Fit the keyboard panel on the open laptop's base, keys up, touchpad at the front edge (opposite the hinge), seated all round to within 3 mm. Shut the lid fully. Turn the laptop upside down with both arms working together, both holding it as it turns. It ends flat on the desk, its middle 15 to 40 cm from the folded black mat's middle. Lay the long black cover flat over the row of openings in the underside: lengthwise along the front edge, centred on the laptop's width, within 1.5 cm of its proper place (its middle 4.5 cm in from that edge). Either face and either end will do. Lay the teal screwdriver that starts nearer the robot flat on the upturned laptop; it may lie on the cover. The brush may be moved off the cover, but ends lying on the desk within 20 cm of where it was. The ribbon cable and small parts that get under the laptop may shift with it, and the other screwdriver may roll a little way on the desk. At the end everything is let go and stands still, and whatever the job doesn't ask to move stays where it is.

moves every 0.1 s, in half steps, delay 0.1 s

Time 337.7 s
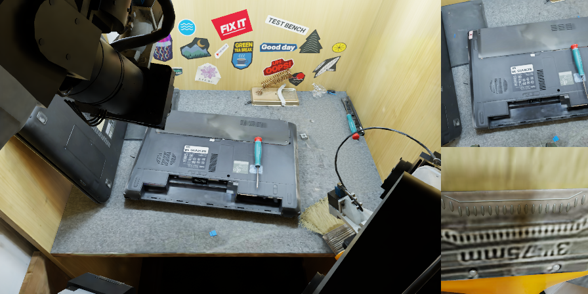C550 R570640303508600500589493544026 L481576337517579558597498475046

R500496500500500500492
R501488504503500497490
R502488506
R504490507
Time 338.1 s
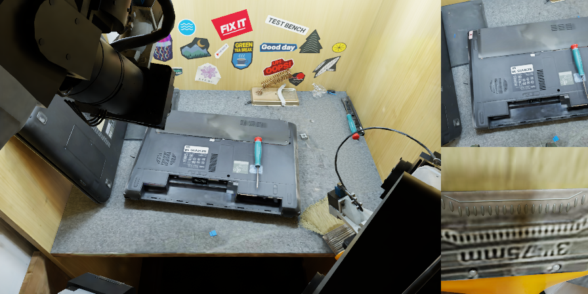C550 R570640302508600500589493544026 L481576337517579558597498475046

R504490507
R504490505
R502490506
R504490507
R504490507
R504492507
R504492507
R502490506
R502492506
R504492505
R504492505
R503472509504500494490
R502452512506500494490
R508440518509512490490
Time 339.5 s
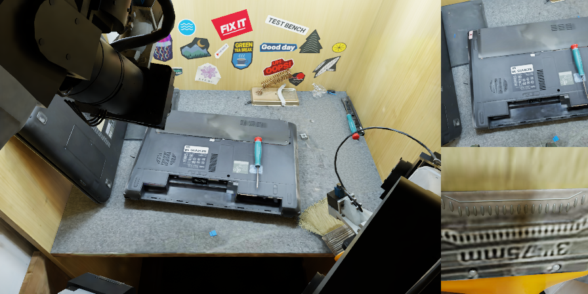C550 R569639301507600498589494545026 L481576337517579558597498475046

R513438527511526488490
R514448546511540490490
R515458564514550491490
R516466592521552493490
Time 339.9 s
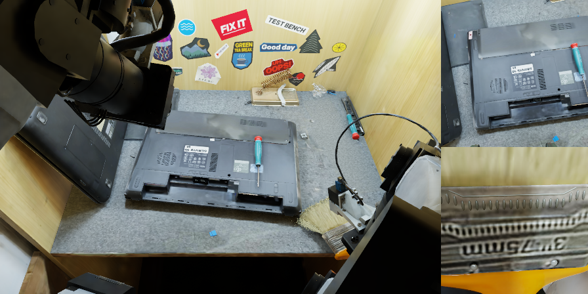C550 R568634301509599494592494538026 L481576337517579558597498475046

R511472608523552494490
R507478595521544495490
R502488586514538497490
R500492589512532498490
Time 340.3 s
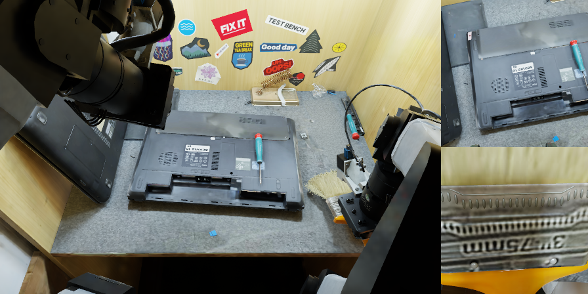C550 R569632315511599499598489519026 L481576337517579558597498475046

R502494588509528497490
R504500587509522497490
R505506585507516496490
R505502566507510496490
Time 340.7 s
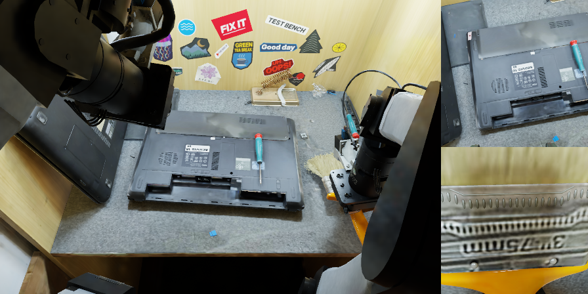C550 R569634327511599499599489509026 L481576337517579558597498475046

R506504549507508496490
R507508540507506496490
R506514525503504495490
R501516510
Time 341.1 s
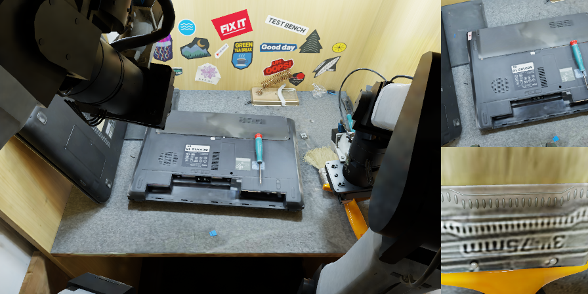C550 R569637333511599500599489507026 L481576337517579558597498475046

R501514502499504498490
R499512496
R497514492
R496520489
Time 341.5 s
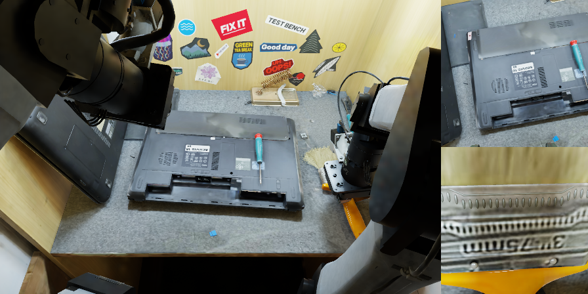C550 R570638334511599501599489507026 L481576337517579558597498475046

R496520489496502499490
R496518489496502499520
R496518489494502500520
R492520488494502502514
R481522487494500506500
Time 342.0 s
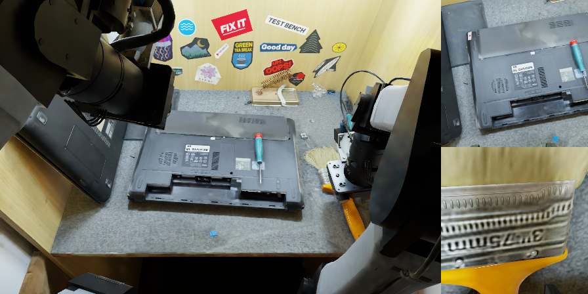C550 R572638334515599501599485506044 L481576337517579558597498475046

R481524487494500508500
R481524487494500508500
R481514494496500508500
R482506498499500509500
R483508499501500508500
R483508499501500508500
R483508499499500509500
R482508498499500509500
R483508499501500508500
R483508499501500508500
R482508498499500509500
R483508499499500509500
R483508499501500508500
R483508499501500508500
R483508499499500509500
R483508499499500509500
R483508499501500508500
R479478505503500508505
R475448508504500507505
R469410508508502504508
R472376516516502497506
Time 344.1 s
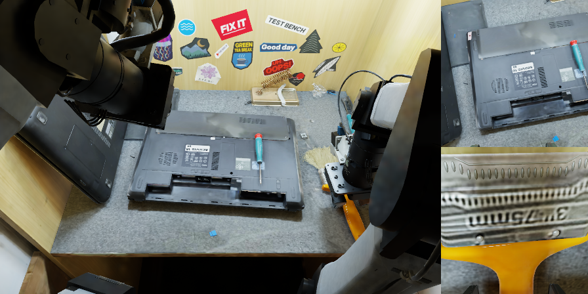C550 R569635331510599496599490507051 L481576337517579558597498475046

R470362512519504494500
R469366502516504492500
R480414505511504496500
R493460511509504497500
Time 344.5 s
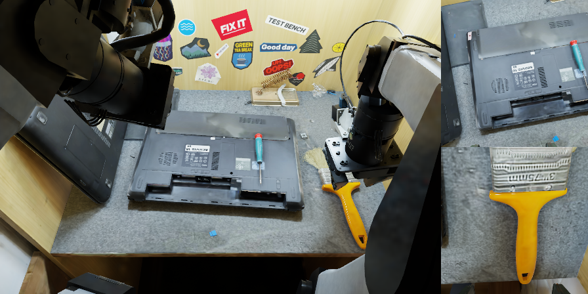C550 R563616330511599499599489508055 L481576337517579558597498475046

R499494509504504499500
R498498507
R497498505
R497498505
R497498505
R497498505
R497498505
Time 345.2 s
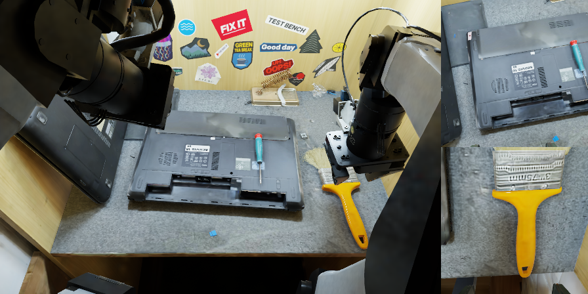C550 R563614330511599500599489507055 L481576337517579558597498475046

R497498505
R499498504
R501498504
R501498504
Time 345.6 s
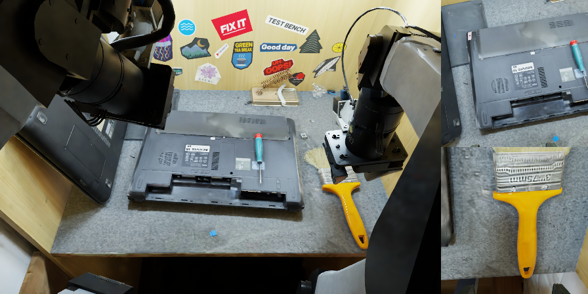C550 R563614330511599501599489506055 L481576337517579558597498475046

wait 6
R501496502
R501496502
R503496501
R503496501
R503496501
R503496501
R503496501
R503496501
hold
hold
hold
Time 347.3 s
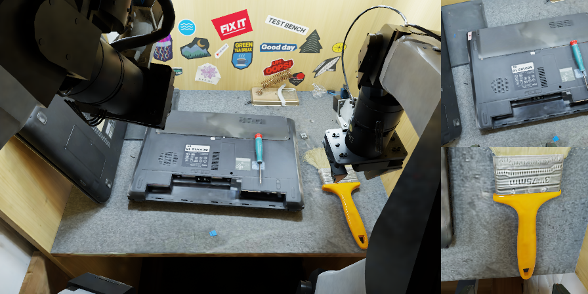C550 R563614331511599501599489506055 L481576337517579558597498475046

done
